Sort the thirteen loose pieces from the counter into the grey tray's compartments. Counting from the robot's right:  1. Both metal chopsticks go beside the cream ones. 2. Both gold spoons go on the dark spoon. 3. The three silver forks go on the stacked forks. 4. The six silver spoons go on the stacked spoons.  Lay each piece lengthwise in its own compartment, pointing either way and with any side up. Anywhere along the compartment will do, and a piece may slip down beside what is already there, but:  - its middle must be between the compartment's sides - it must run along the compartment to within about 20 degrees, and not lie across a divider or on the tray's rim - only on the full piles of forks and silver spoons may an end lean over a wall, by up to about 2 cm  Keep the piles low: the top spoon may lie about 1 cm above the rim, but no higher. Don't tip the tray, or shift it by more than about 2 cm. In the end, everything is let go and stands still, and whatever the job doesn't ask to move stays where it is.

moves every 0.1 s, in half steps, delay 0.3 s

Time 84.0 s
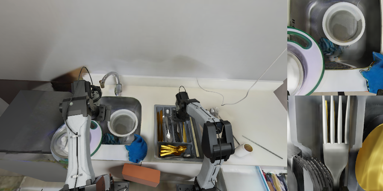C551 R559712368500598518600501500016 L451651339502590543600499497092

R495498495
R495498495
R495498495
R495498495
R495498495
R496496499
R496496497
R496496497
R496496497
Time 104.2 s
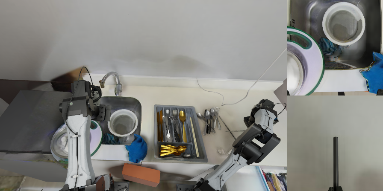C551 R672702347541591498509494401004 L451651339502590543600499497092

R437430542513460492497
R433430545513458492497
R429432543513456494497
R434434538513460494497
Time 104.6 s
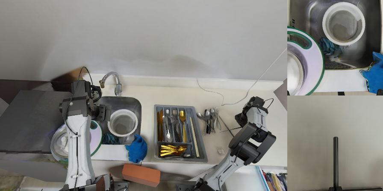C551 R659702355540592507530494405004 L451651339502590543600499497092

R430434539515460494497
R424436538515458494497
R429436533513460494497
R426436533514458496496
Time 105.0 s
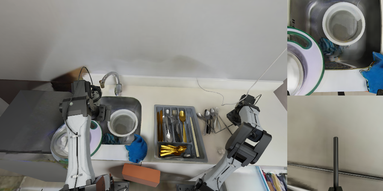C551 R648702360537592515548495412004 L451651339502590543600499497092

R423436532516456496497
R427436527516460496496
R423436526516458496497
R419438526516456496497
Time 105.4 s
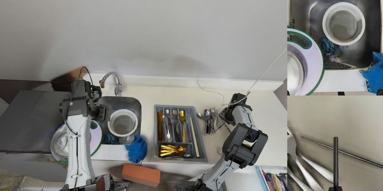C551 R636701363533592521563495423004 L451651339502590543600499497092

R424440523516460498497
R420440520516458498497
R418440518516458498496
R423440515516460498497
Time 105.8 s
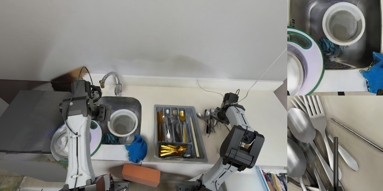C551 R625701366528592526576495435004 L451651339502590543600499497092

R419440514516458500497
R417444510516456500497
R423444509516460500496
R418446506516458500496
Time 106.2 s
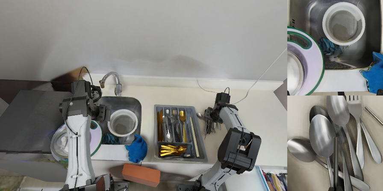C551 R611700367521593531588496452004 L451651339502590543600499497092

R414448503516456500496
R420448502516460502497
R424466505516460502496
R428484507516460502496
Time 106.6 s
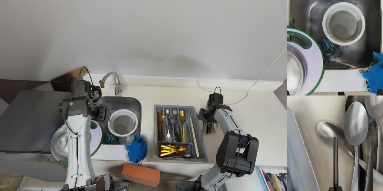C551 R598701366514593534595497470004 L451651339502590543600499497092

R434492502514464502496
R454500506512474503496
R475500511512484503496
R486502514510490503496
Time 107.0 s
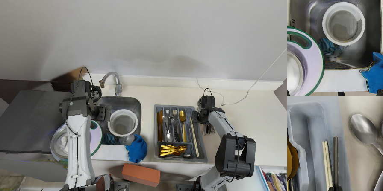C551 R586705365507593537599497488004 L451651339502590543600499497092

R487496510508492503496
R485500510507492505496
R487496512507492505497
R488498514506492503496
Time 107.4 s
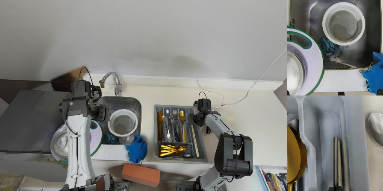C551 R585710365506592538600497491004 L451651339502590543600499497092

R487490512506494503496
R487488512506494503497
R489486511508494503496
R490490513508494503497
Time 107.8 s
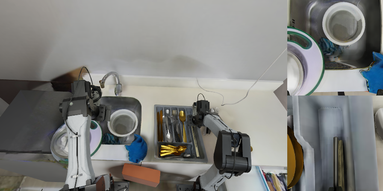C551 R584714366505593537600498492004 L451651339502590543600499497092

R489490511508494503497
R489486511508494503496
R489484511508494503497
R491480511508494503497
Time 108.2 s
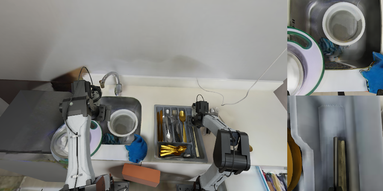C551 R584716366505593538600498492004 L451651339502590543600499497092

R491478511508496503496
R493476511508496503496
R493476511508496503497
R493476511508496503496
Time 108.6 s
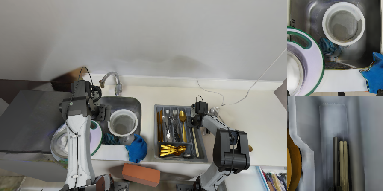C551 R584717366505592538600498492004 L451651339502590543600499497092

R493476511508496503496
R493476511508496503497
R493476511506496503496
R495476509506496501496
R497478508506496501496
R497478508506498499496
R499478508506498499496
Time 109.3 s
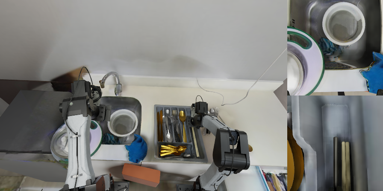C551 R583717366503592538600499493004 L451651339502590543600499497092

R499478508506498499496
R499478508506498499496
R499478508506498499496
R499478508506498499496
R499478508506498499497
R499480508
R499484506
R499490506
R499492506
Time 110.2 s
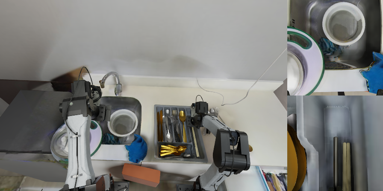C551 R583715367503592540600499494004 L451651339502590543600499497092

R499492504
R499492506
R499492506
R499492506
R499492506502500502514
R499492506502500502508
R499492506
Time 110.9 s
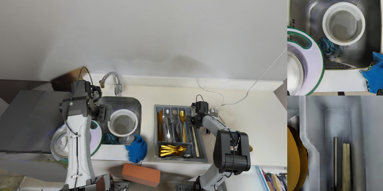C551 R583715367503592540600499494004 L451651339502590543600499497092

R501492506
R501492506
R503492506
R503492506
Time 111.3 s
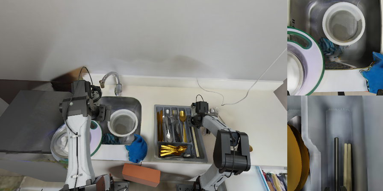C551 R582715367502592540600500495012 L451651339502590543600499497092

R503472512508500499500
R504450520516500498500
R505436522520500498500
R504434518520500498500
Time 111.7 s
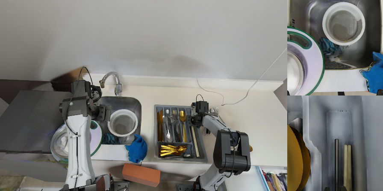C551 R582714367502591541600500495012 L451651339502590543600499497092

R505436507504500500500
R506434499490500499500
R534440502488496499500
R563452506490492497500
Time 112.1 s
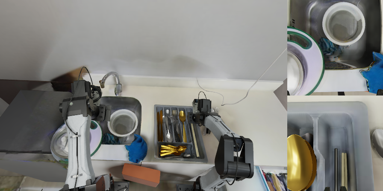C551 R582703369503588547600499495012 L451651339502590543600499497092

R577472503490490497500
R583498500488488497500
R582518494486486500500
R585526490486484500500
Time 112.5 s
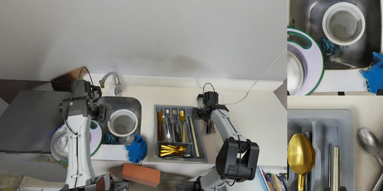C551 R590691368503591542600499496012 L451651339502590543600499497092

R564526492488486499500
R564522492490484499500
R569524486488486499500
R582524482488486499500
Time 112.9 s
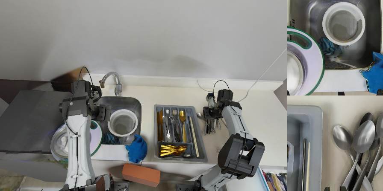C551 R603691366502593537600498500012 L451651339502590543600499497092

R567526486490488501500
R564526482490486501500
R568526476488486501500
R577526472488484501500
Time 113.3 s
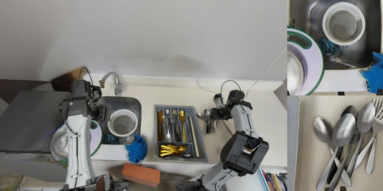C551 R613691363501594534600497505012 L451651339502590543600499497092

R566526478490488501500
R563528474490486501500
R565526468488486501500
R574526463488486501500
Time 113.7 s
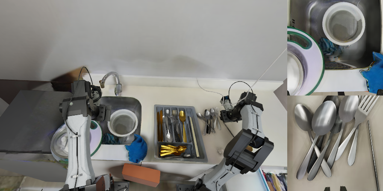C551 R626691358501596529599496510012 L451651339502590543600499497092

R563528468490490503500
R561538468490488503500
R562548464488486503500
R566554460486486504500
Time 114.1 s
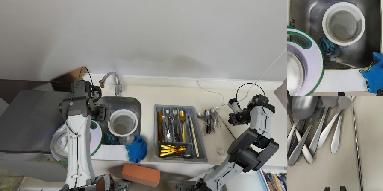C551 R636690352500597525599496514012 L451651339502590543600499497092

R554550463488488503500
R535560476490490503500
R520568483491492505500
R512576486491494507500
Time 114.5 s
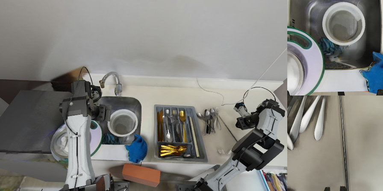C551 R646694347499598522598496519012 L451651339502590543600499497092

R506574485489498509500
R502574480487500510500
R502574480487500510500
R501572478485500510500
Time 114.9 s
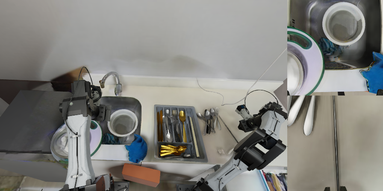C551 R648697347500598522597495523012 L451651339502590543600499497092

R501572478485500512500
R503570477487500510500
R503570477489502507500
R501566476489502507500
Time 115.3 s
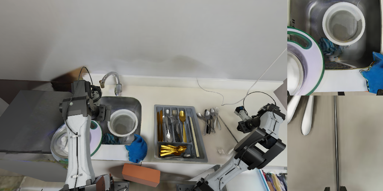C551 R648701347498598521597497525012 L451651339502590543600499497092

R499564476487502510500
R499558476489502509500
R499556478489502507500
R499554478489502507500
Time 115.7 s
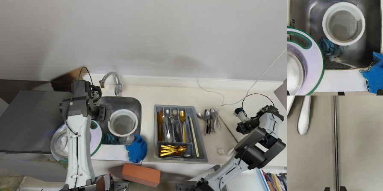C551 R649704346498598520597497525012 L451651339502590543600499497092

R497552478489502509500
R498550480489502509500
R498550480489502507500
R498550480489502507500
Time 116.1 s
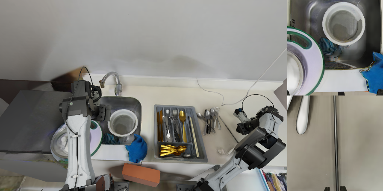C551 R649705346498598520597497525012 L451651339502590543600499497092

R498550480489502509500
R498550480489502509500
R498550480489502507500
R498550480489502507500
R498548480489502507500
R498548480489502507500
R498548480489502507500
R498548480489502507500
R498550480489502507500
R500542482491502507500
R500526486495502505500
R501514492
R499512494
R499512494
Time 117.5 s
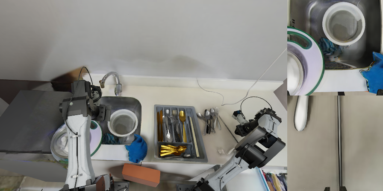C551 R649709344496598517597500524012 L451651339502590543600499497092

R499512494
R499512494
R499512494
R499512494
R499510494
R501508496
R500506498
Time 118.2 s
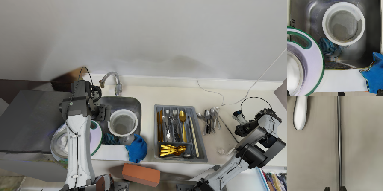C551 R649710344495598517597501524012 L451651339502590543600499497092

R500506498
R500506498
R500504500
R500504500
hold
R508512501498496500512
R516520502498492500512
R517530504500492500506
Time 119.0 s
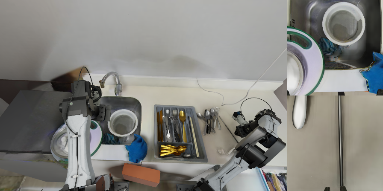C551 R649710344495599516597501524012 L451651339502590543600499497092

R517528506502494498500
R513520508503496496500
R504522503
R498522498
